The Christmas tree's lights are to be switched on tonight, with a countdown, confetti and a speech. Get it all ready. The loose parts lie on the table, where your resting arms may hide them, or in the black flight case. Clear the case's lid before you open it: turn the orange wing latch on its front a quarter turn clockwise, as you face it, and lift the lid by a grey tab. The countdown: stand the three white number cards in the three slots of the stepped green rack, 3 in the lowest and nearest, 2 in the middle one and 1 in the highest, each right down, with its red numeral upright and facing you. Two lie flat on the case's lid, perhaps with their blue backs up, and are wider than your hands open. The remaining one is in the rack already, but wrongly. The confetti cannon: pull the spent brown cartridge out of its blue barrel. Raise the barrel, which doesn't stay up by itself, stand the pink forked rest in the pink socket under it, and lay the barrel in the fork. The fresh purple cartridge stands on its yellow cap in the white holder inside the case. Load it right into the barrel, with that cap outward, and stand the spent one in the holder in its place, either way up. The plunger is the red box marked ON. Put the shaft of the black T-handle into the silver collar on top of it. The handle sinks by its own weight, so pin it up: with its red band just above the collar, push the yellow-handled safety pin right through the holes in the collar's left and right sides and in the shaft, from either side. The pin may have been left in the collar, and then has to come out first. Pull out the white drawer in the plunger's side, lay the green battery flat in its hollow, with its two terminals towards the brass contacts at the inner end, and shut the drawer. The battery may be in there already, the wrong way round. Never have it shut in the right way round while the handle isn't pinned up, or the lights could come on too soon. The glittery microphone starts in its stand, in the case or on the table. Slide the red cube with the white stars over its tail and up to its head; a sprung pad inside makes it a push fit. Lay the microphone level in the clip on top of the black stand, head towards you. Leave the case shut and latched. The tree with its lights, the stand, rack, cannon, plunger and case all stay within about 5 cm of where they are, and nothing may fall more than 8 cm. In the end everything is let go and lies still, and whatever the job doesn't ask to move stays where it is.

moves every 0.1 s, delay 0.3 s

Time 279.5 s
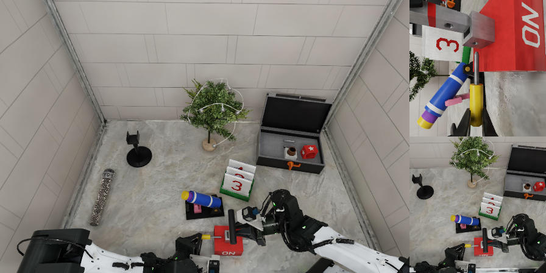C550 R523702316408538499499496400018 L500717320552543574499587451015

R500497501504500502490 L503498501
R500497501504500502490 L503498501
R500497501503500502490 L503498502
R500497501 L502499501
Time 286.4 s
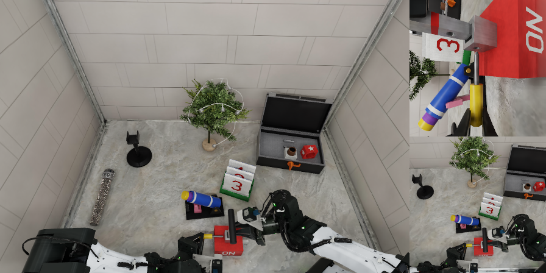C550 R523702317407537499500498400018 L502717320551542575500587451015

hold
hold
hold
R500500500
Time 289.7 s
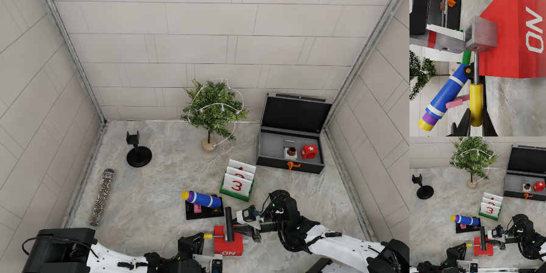C550 R520702319404529499503508400018 L502717320551542575500587451015

R510532493490504491490
R510532493490504490490
R510530493490504490490
R510530493490504490490
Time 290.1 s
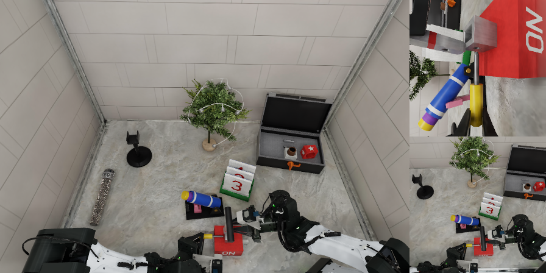C550 R520702319404528499503509400018 L502717320551542575500587451015

R510530494490504490490
R510530494490504490490
R510530494489504490490
R510530494489504490490
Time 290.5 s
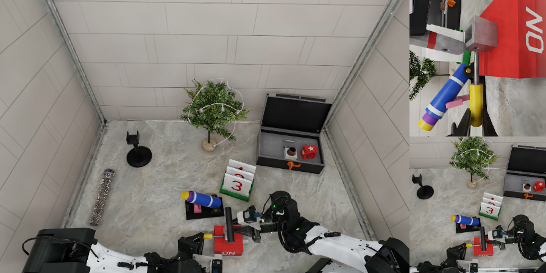C550 R520702319404527499503510401018 L502717320551542575500587451015

R510530494489504490490
R510530494489504490490
R510530494489504490490
R510530494489504490490
R500500500500500500490
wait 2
R501503500
R501501500
R501500500498501498490
R501500499498501498490
R502500499498501498490
R501500499498501498490
R501500499498501498490
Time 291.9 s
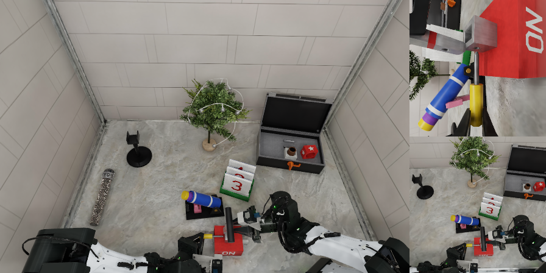C550 R520702319404528500503510401018 L502717320551542575500587451015

R501500499498501498490
R501500499498501497490
R501500499498501498490
hold
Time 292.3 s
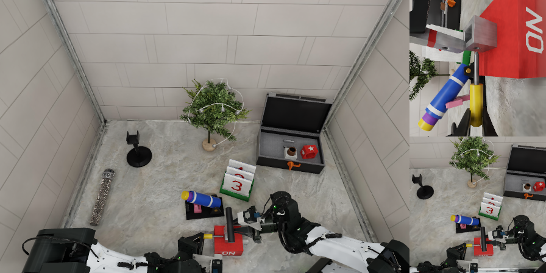C550 R521702319404529500502509400018 L502717320551542575500587451015

R501499499499500499490
R501499499499500498490
hold
R501499498
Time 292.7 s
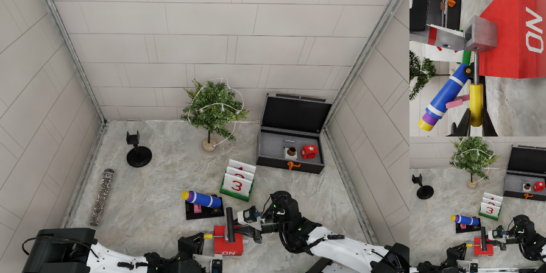C550 R521702319405530501502507400018 L502717320551542575500587451015

R500499498499500499490
R500499498
R500499499
R500499498499500499490
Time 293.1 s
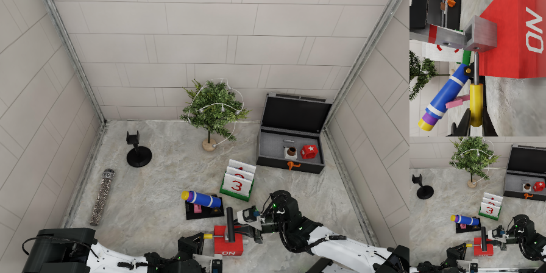C550 R522702319405532501501506400018 L502717320551542575500587451015

hold
R501499498
R501499499499500499490
hold
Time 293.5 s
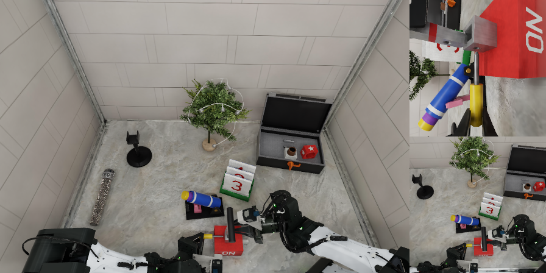C550 R522702318406533501500505400018 L502717320551542575500587451015

R501499499499501499490
hold
hold
R500499499499501499490
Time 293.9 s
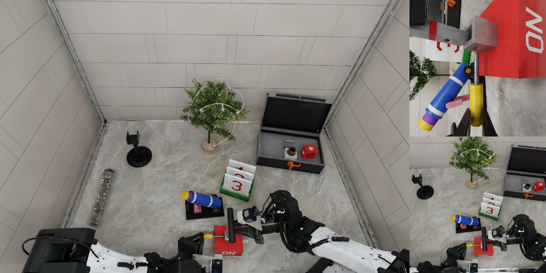C550 R522702318406534501500503400018 L502717320551542575500587451015

R501499499
hold
R501499500498501499490
hold
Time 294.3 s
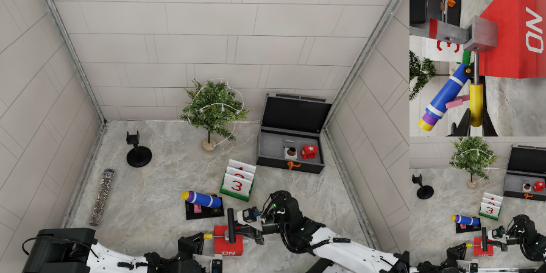C550 R522702318406535502500503400018 L502717320551542575500587451015

R500496501500501499490
R500494501
R500494501500501500490
R500493501
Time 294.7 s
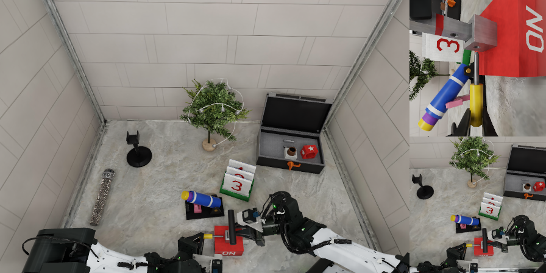C550 R523703317407537501499500400018 L502717320551542575500587451015

R499493501
R499493501
R498494502
R498494502
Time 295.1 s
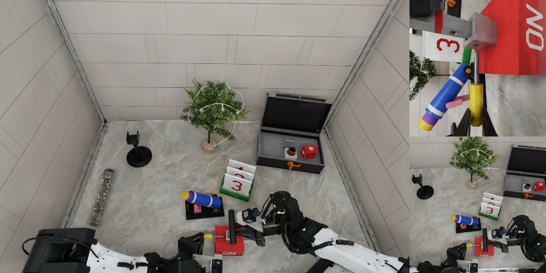C550 R523703317408539502498499400018 L502717320551542575500587451015

R498494502
R498494502
R498494502
R498494502
R498494502
R499495501
R499496500
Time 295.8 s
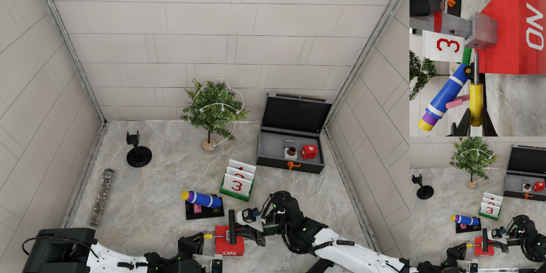C550 R523703317408539502498499400018 L502717320551542575500587451015

R499497500
R499498500
R499497500
R499498500
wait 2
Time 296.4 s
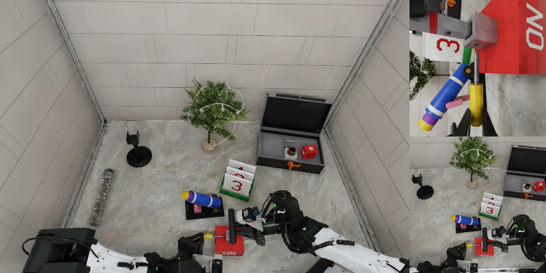C550 R523702317408538502498500400018 L502717320551542575500587451015

hold
hold
hold
hold
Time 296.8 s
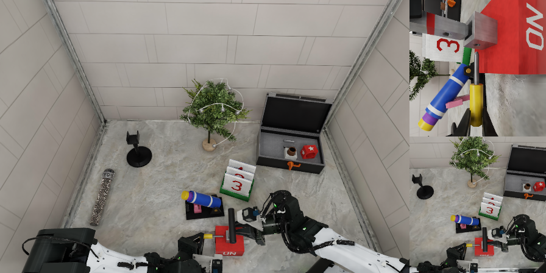C550 R523702317407538502498501400018 L502717320551542575500587451015

R502500499
R503500499
R504500499
R504502498
R504503498
R504504499
R504505499
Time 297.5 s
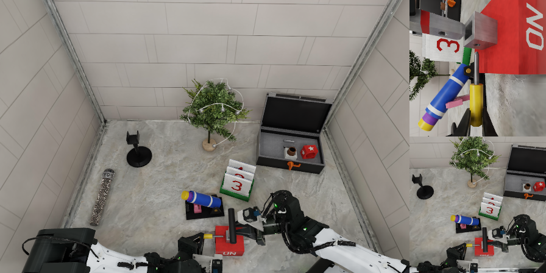C550 R523700317407536501499501400018 L502717320551542575500587451015

R503505500
R503505500
R503504499
R502504499
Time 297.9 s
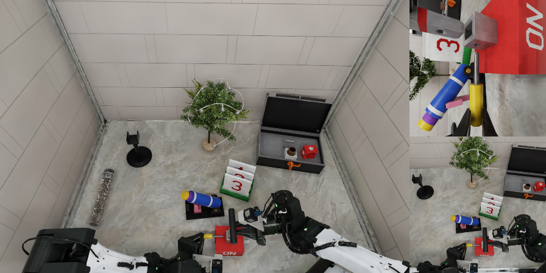C550 R523700317407536501499501400018 L502717320551542575500587451015

R501502499
R501502500
R501502500
hold
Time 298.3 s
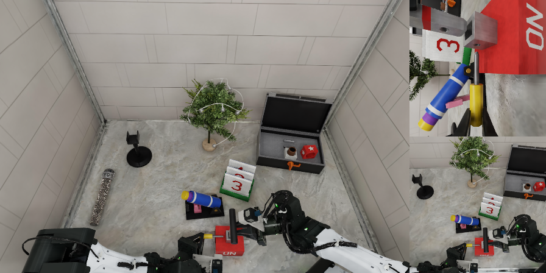C550 R524701317407537501499500400018 L502717320551542575500587451015

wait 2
R500502500
R499502500
R499503500
R500504500
R500505501
R500505502
R501505502
R502504501
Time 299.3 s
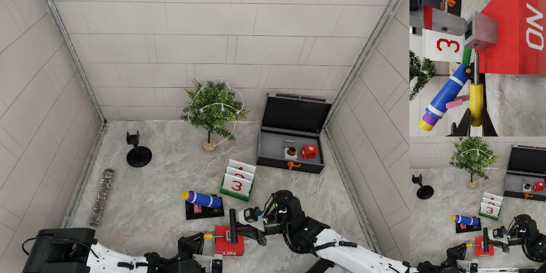C550 R524701317407538501499500400018 L502717320551542575500587451015

R502503498
R501503497501500500490
R499502496
R498503496
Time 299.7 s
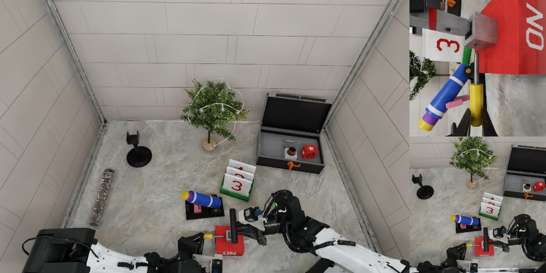C550 R524702317407538502498500400018 L502717320551542575500587451015

R496503498
R495503499
R496504501
R497505504
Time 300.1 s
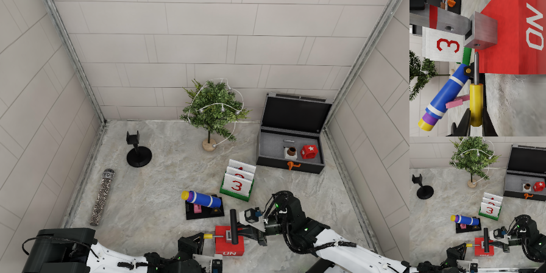C550 R524702317407537501499501400018 L502717320551542575500587451015

R500506505
R501506506
R501505504
R501504501
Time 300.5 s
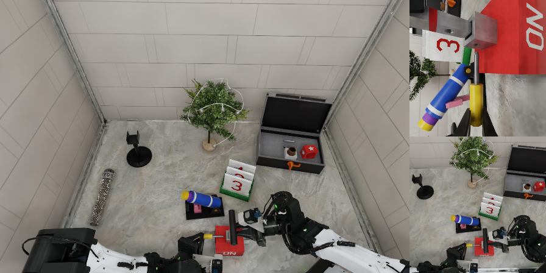C550 R523703316407537501500501400018 L502717320551542575500587451015

R500505500
R500507500
R500508501
R500509501
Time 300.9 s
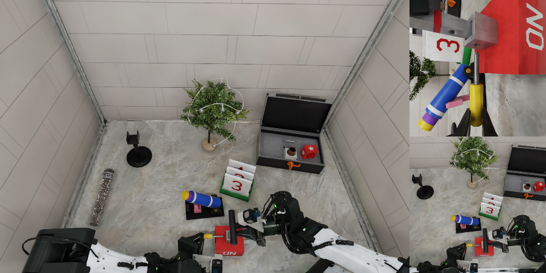C550 R524703317407538501499500400018 L502717320551542575500587451015

R500509501
R500509501
R500509501
R500509501
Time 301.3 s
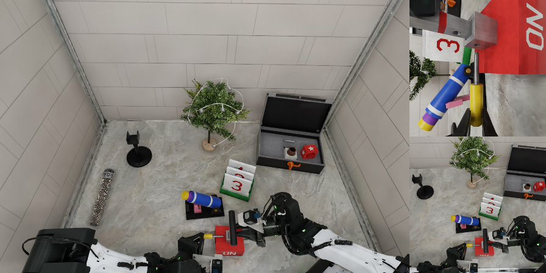C550 R524704317407537501499501400018 L502717320551542575500587451015

R500508500
R500508500
R500508500
R500509501
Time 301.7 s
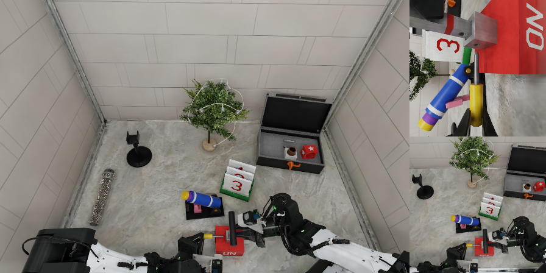C550 R524706317407537501499501400018 L502717320551542575500587451015

R500509501
R500509501
R500509500
R500510500
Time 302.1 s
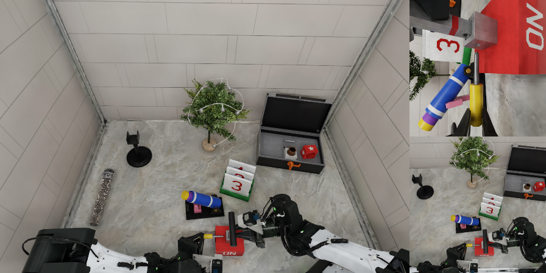C550 R524707317407537501499501400018 L502717320551542575500587451015

R500509500
R500507500
R500505500
R500504500
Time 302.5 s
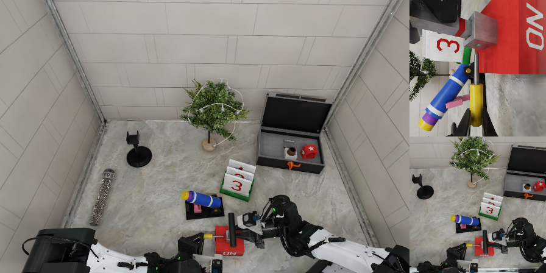C550 R524709317407537501499501400018 L502717320551542575500587451015

R501504500
R501504501
R501504501
R500504501
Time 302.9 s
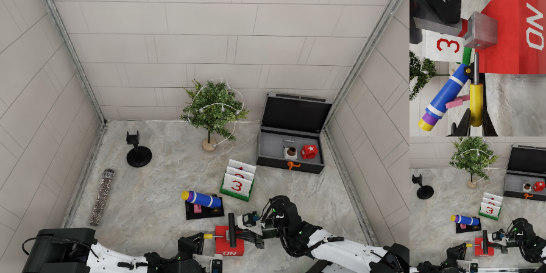C550 R524709317407537501499502400018 L502717320551542575500587451015

R500503500
R501503501
R501502501
hold
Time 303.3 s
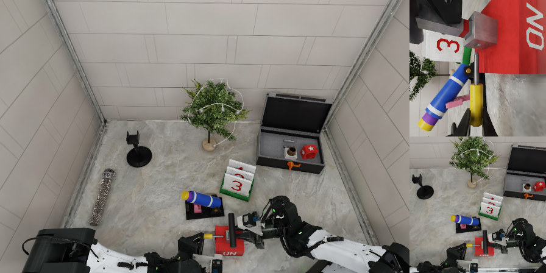C550 R524710317407537502499501400018 L502717320551542575500587451015

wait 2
R501502500 L501500500
R501503500 L503500500
R501503500 L504500501
R500503500 L505499501
L506497501
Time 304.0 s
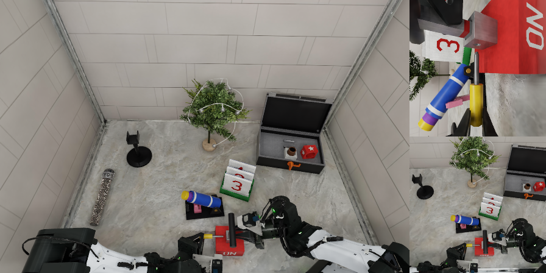C550 R524710317407537502498501400018 L502717320551543575499587451015

L507496500
L506497500
L504497500
L503497501
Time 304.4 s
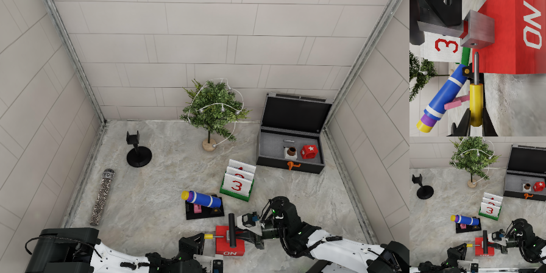C550 R524711317408538503497501400018 L503717320550543575499587451015

L503497501
L503497501
L503498500
hold
hold
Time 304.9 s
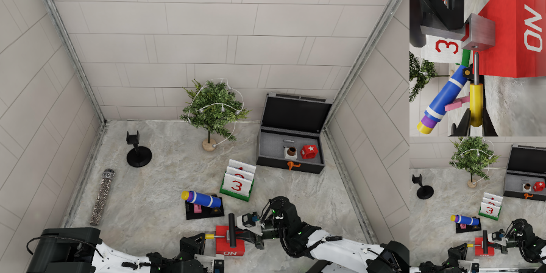C550 R524711317408538503497501400018 L503717320551543575499587451015

hold
hold
R500497499 L501500500
R500496499 L502500500
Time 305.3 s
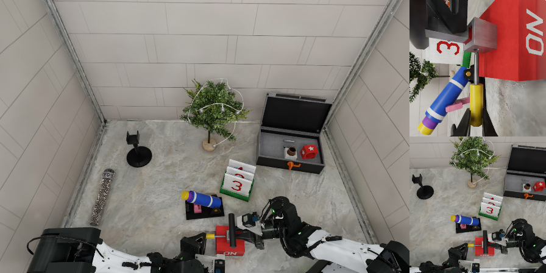C550 R524711317408538503497501400018 L504717320551542575500587451015

R500496499 L503500500
R500496499 L504500500
R500496499 L504500501
R500496499 L503500501
R500497500 L502500500
R499498500
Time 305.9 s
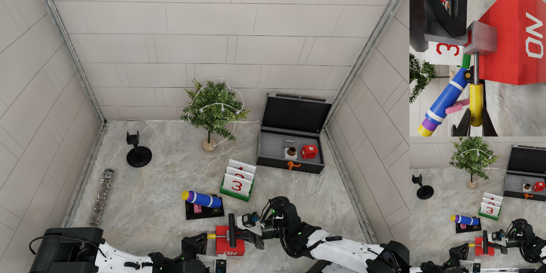C550 R524711317408538503497501400018 L505717320551543575499587451015

R499498500
R499498500
R499498501
R499498501
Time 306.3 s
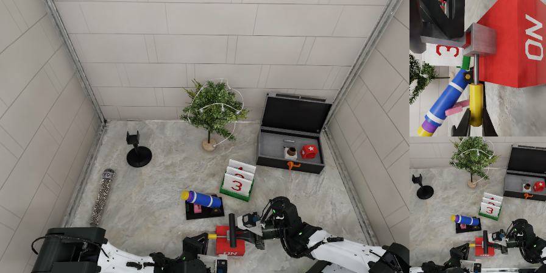C550 R524710317408538503497501400018 L505717320551543575499587451015

R499498501
R499498501
R499498501
R499498501
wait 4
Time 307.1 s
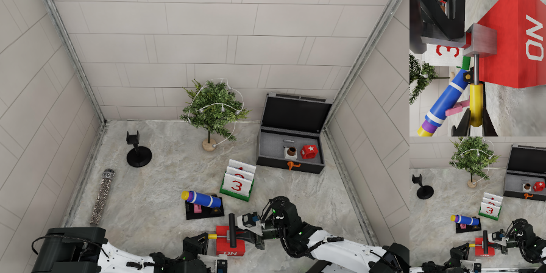C550 R524710317408538502497500400018 L506717320551543575500587451015

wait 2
L502500500
L504500500
L506500500
L506500500
L506500500
L506500500
L504500500
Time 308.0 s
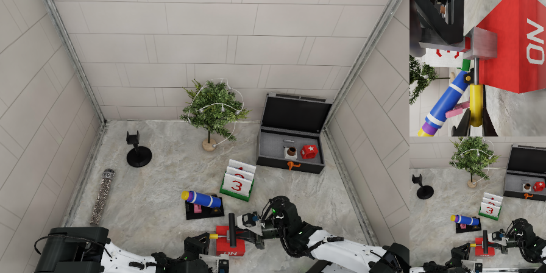C550 R524710317408538503497500400018 L507717320551542575499587451015

L502500500
hold
hold
R500500500500500500516
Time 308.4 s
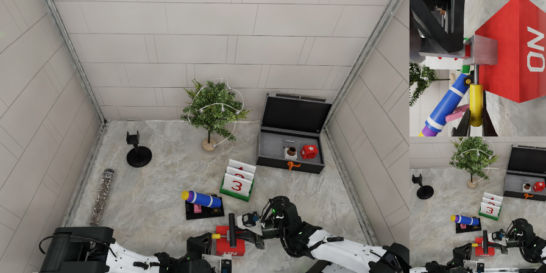C550 R524710317408538502498500400018 L509717320551542575499587451015

R501500500500500500516
R501500500500500500513 L503500499
R503503499 L505500499
R503503498 L507499500
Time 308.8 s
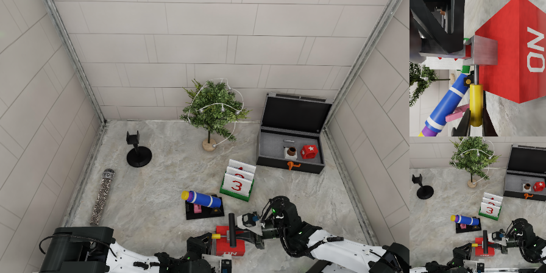C550 R524709317407537502498501400033 L509717320551543575499587451015

R503504498 L508499500
R502504498 L508500500
R503504498 L508499500
R503504498 L508499501
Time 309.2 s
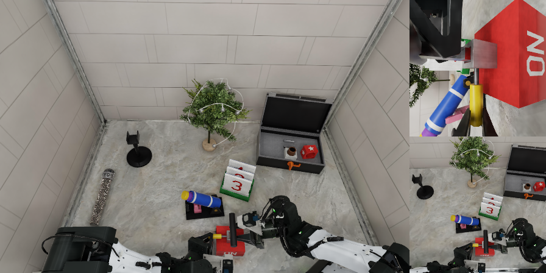C550 R524709317407537502499501400033 L510717320551543575499587451015

R502504498 L507500501
R502504499 L508500501
R502504499 L508500500
R502503499 L505500500
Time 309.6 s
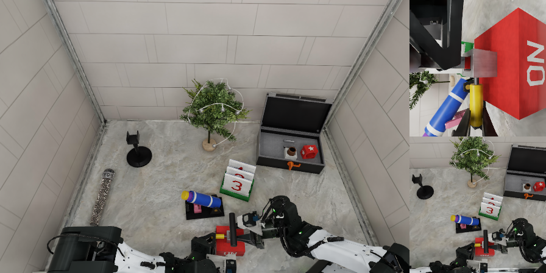C550 R524709317407537502499502400033 L513717320551543575499587451015

R501503499 L502500500
R501502500
R501502500
R501502500
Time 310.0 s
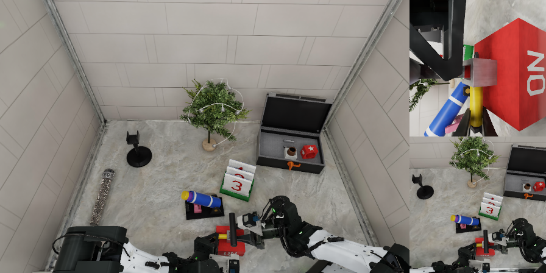C550 R524709316407538501499501400033 L514717320551543575499587451015

R501502500
hold
hold
hold
hold
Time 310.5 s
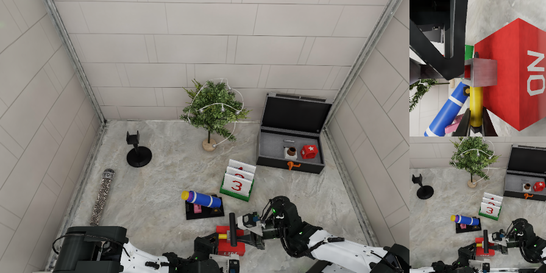C550 R524710316407538501499500400033 L514717320551542575499587451015

L501500500500501500514
L501500500500501500512
L501500500500501500510
hold
L498502500
L497502500
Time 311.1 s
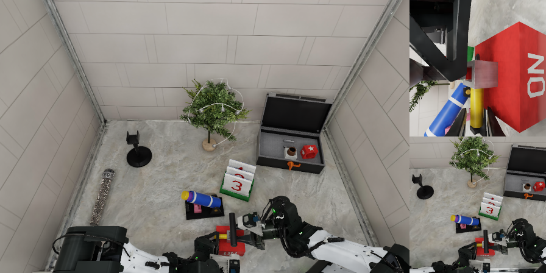C550 R524710316407538501499500400033 L515716320552542574501587451026

L497502500
L497502500
L497502500
L497502500
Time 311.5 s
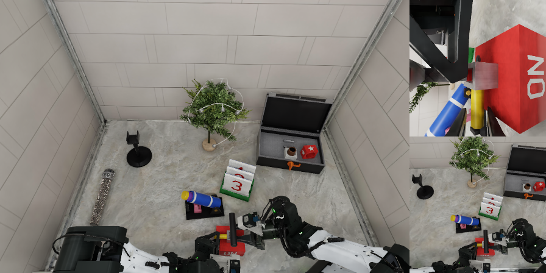C550 R524710316407538502498501400033 L515716320552542574500587451026

L497502500
L498502500
L498502500
L498502500
L498502500
L498502500
L498501500
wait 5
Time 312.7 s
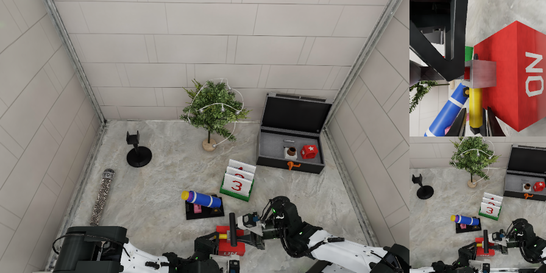C550 R524710316407538502498501400033 L515717320552543574499587451026

R504500498499499499500 L496496495
R508500496 L492493489
R511498496 L489490485
R511497494498497500500 L487489484
R511497492497496500500 L486491488500497500500
R510497491497496500500 L485493490500496501500
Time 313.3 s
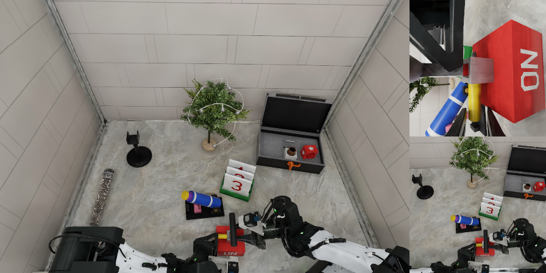C550 R526710317408539504496502400033 L513715317553543573498587451026

R509495492498496500500 L489495495500496501500
R508493493499496500500 L493496499501496500500
R508493493498496500500 L498495502501496498500
R508491494499495501500 L501494501501497497500
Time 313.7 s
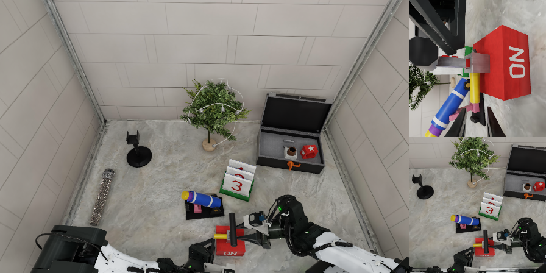C550 R530709317408539504496501400033 L510714312553544573497587450026

R508490495499496501505 L502493500500498497500
R508490495499496501505 L502494500500498497500
R516500495498499495500 L503494501
R523510496498502490500 L504494500
